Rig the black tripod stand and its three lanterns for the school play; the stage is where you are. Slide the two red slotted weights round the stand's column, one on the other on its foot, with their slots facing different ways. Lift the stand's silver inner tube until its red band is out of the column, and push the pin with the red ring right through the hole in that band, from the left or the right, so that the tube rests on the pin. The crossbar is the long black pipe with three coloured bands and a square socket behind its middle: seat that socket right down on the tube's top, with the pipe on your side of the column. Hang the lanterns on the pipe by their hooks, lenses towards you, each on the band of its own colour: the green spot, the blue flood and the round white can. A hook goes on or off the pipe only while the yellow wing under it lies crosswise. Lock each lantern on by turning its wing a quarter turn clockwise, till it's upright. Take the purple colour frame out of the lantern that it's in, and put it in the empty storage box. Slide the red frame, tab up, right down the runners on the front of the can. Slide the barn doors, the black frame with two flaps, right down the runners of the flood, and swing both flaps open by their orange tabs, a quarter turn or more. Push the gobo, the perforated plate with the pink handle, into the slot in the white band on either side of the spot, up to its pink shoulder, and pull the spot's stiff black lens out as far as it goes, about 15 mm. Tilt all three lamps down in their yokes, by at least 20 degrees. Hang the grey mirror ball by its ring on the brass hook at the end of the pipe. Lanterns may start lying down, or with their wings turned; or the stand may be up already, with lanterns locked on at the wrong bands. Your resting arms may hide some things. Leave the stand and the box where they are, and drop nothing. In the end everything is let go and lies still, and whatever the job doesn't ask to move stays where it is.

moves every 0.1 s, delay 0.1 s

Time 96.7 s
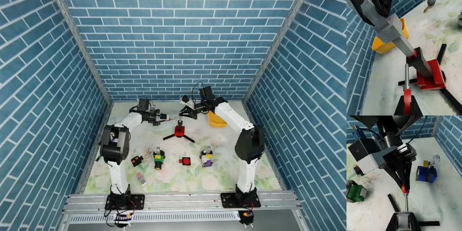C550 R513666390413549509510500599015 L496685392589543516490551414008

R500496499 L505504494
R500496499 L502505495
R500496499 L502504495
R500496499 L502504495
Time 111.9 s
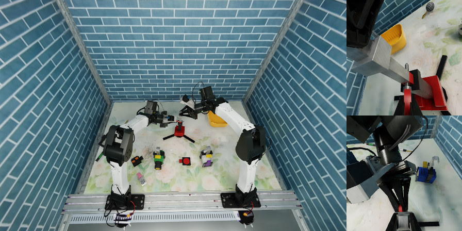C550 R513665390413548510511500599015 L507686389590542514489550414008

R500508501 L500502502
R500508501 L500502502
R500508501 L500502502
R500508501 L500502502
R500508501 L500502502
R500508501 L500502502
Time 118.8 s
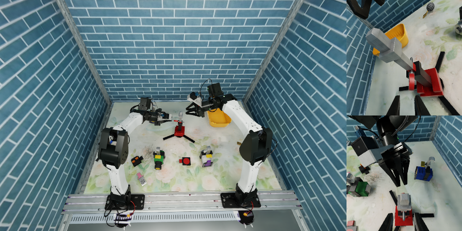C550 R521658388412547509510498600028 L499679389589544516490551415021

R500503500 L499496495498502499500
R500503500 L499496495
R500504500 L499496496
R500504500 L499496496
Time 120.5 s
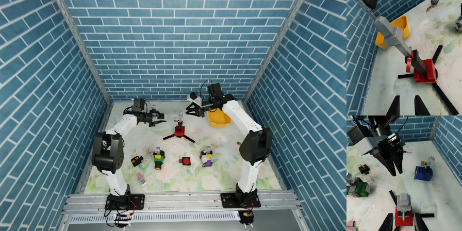C550 R521658388412547509510499599028 L488678386584549525499547412023

R500502500 L412530489481456522508
R500502500 L408532489479454523500
L406534487478453524506
L404535484478453524500
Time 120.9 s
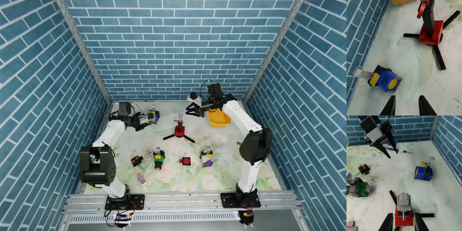C550 R521658388412547509510499599028 L462681384557567547528538412033

L403536481478453524506
L402534479478452524500
L402532478479452524506
L402528477480452525500
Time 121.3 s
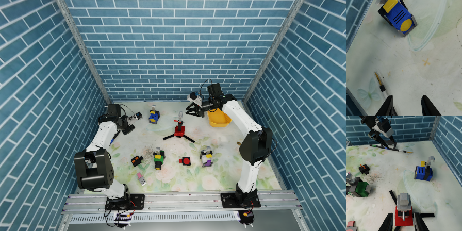C550 R521658388412547509510499599028 L434687380518584551558533425040

L406525480481454524505
L411523482482457523500
L422520483484462521500
L430518483486466519500
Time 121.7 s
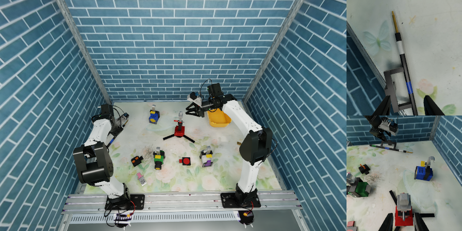C550 R521658388412547509510499599028 L408693375481592536578536449045

L447521487490475515500
L460525491493483511500
L473524495495490507500
L481522499497493505500
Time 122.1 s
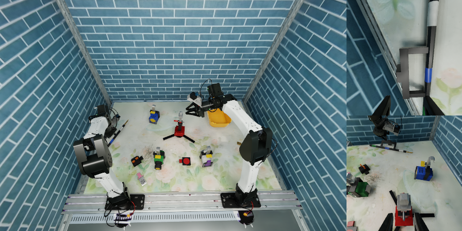C550 R521658388412547509510499599028 L394698373465591522584541463045

L487517498497495504500
L491513497498496504500
L493511496498496504500
L493511495497497504500
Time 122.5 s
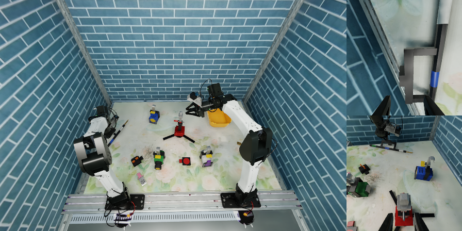C550 R521658388412547509510499599028 L391701374464591521584542465045

L494512494497497503500
L495512493496497503500
L495512493496497503500
L495512493496497503500
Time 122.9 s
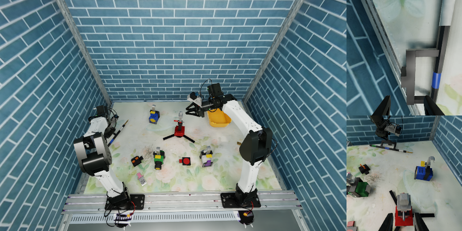C550 R521658388412547509510499599028 L391700374463590522583543465045

L495512493496497503500
L495512493496497503500
L495512493496497503500
L495512493496497503500
L496511493496497502500
L497508496497498501500
L498503498
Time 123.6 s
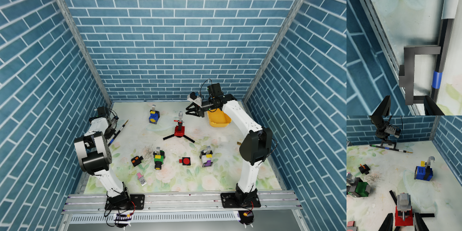C550 R521658388412547509510499599028 L390703373461590519583543465045

hold
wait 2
L496506501501499500500
L493511503
L490518504
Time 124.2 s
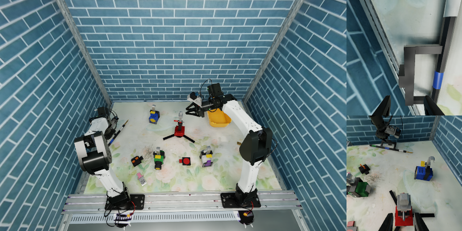C550 R521658388412547509510499599028 L390704373461590518583543466045

L490522505
L492518505
L494513506
L497506505
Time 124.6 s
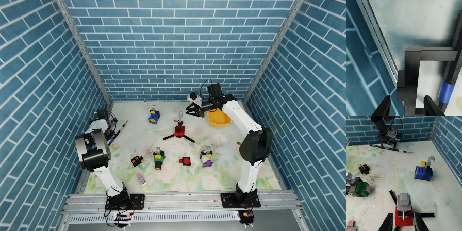C550 R521658388412547509510499599028 L386710373460590517584543467045

L499503504
L501502502
L502502501
L502503501
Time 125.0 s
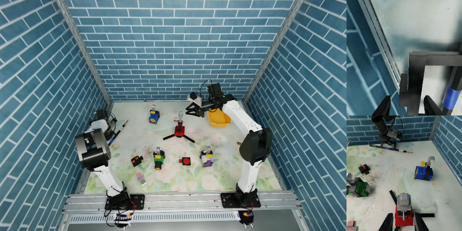C550 R521658388412547509510499599028 L385710374460590518584544468045

L502503501
L502503501
L502503500
L502503500
L502503500
L502502500
L502502500
L502502500
L501505501
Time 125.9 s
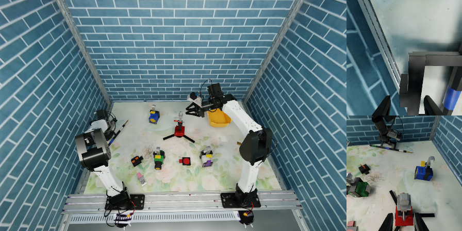C550 R521658388412547509510499599028 L385711374460590518584544468045

L499508501
L498509502
L497509502
L497509503
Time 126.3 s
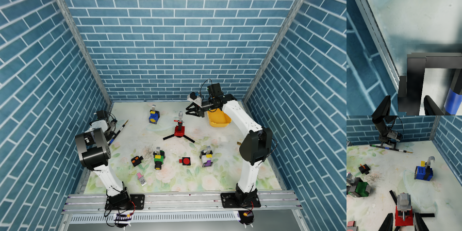C550 R521658388412547509510499599028 L385712374460590518584544467045

L498507503
L499505502
L500503502
L501501502
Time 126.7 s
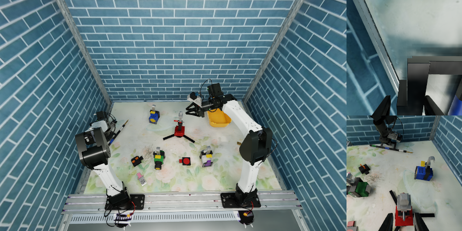C550 R521658388412547509510499599028 L384714374459590517583544467045

L501501502
L502501501
L502501501
L502501501
L501501501
L501501501
L501501501
hold
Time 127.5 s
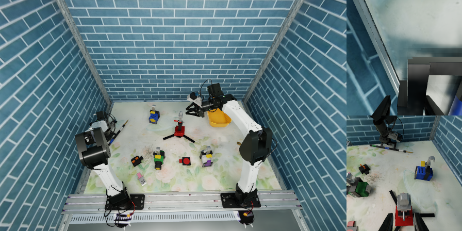C550 R521658388412547509510499599028 L384714375460590518583544467045

hold
L501501501500500500460
L500501501500500500460
L500500501500500501475
L500500500500500500475
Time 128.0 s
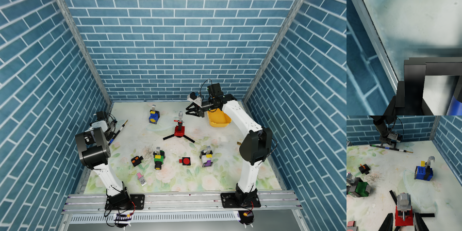C550 R521659388412547509510499599028 L384714375460590518583544466026

L500500501500500500475
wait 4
R499498497499501500500 L500491500
R499497494499503500500 L500483500
R497493489497506501500 L504468500501500499490
R496485485497510502500 L508454500
R496473486502509502500 L507453501503500499490
R494464485504509503500 L519451500506500496490
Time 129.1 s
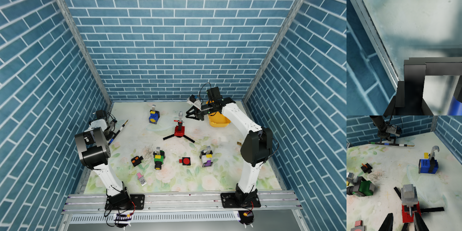C550 R522664385413549509516510598028 L385711374462591515584541465026

R494464487504510504500 L530453498508501493490
R495471486502512503500 L539455497508501490490
R494473485500513503500 L544455498509501488490
R494471485501514503500 L546457497509501487490
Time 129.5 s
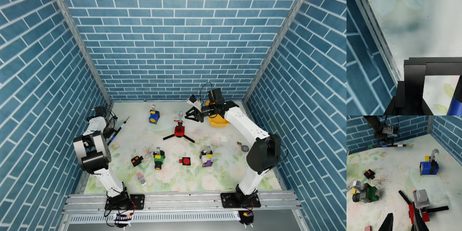C550 R520659380414548515524512596028 L392702373468593519586537465026

R495469485501515504500 L545457496509501487490
R496468484501515504500 L546456496509501487490
R496468485500516505500 L546456496509500487490
R496469485500516505500 L547457496509500486490
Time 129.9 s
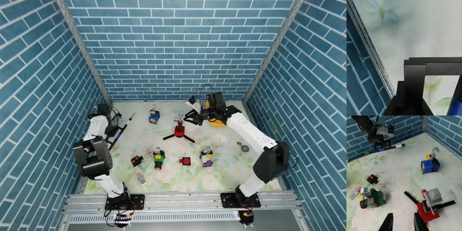C550 R518655373416549522534518592028 L404695371480595524589527464026

R496470485499517505505 L547458495509500486490
R497469484499518504505 L548458494509500486490
R497468484499518505500 L547458494509500486490
R498468484499519505500 L548458494509501485490
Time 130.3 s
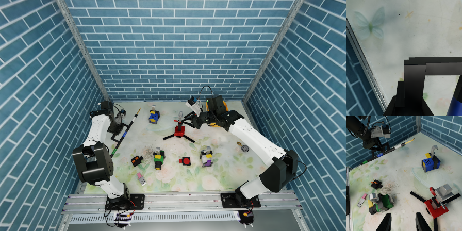C550 R516651366418549530546524586032 L417687370492596529592518464026

R499470483498519505500 L548458493509501484490
R500471484498520505500 L548459493509501484490
R501473483497520505500 L549459492510501484490
R503474483497520505500 L550459492510500484490
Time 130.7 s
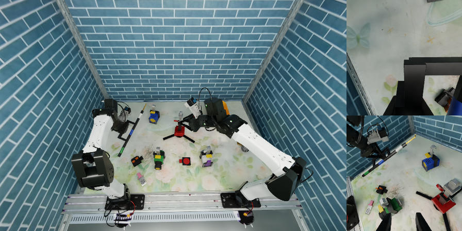C550 R513646359422550538556529577032 L430680369505594533593508463026

R504474483497520505500 L550459492510500483490
R505475486497519505500 L550460493510501483490
R505473488498519505500 L549461493510501482490
R505470490499518505500 L549460493510501482490
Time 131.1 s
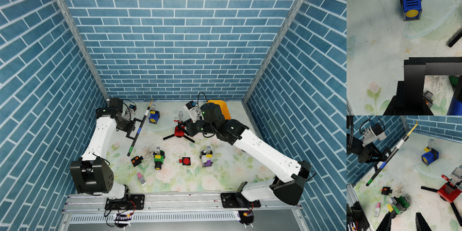C550 R511645352428553544566535567032 L443673367518591538592498461026

R501471498502515506500 L550460494510501481490
R499476506503512506500 L550460495511501480490
R496483512504510505500 L550460496512501480490
R494485513505507505500 L550461497512501479490
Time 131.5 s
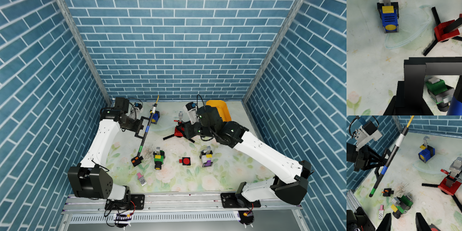C550 R510643350432555549573537558032 L457667365532585542590486459026

R492484512506505505500 L551463497512502478490
R493480510507504506500 L545468498511502479490
R495477508507503506500 L546468500512502477490
R496476506507503506500 L546467501513502476490
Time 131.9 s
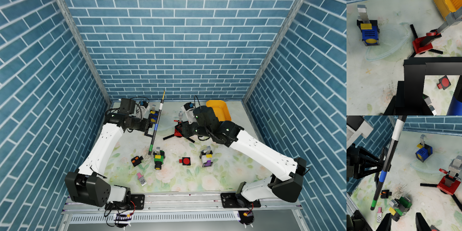C550 R508646352435556551575537555032 L470662364546576546586474457026

R497476505507503506500 L540467501513502479490
R498475505507503506500 L537466503514502479490
R498475505507502506500 L533465505514502479490
R498475505507502506500 L531467504514503480490
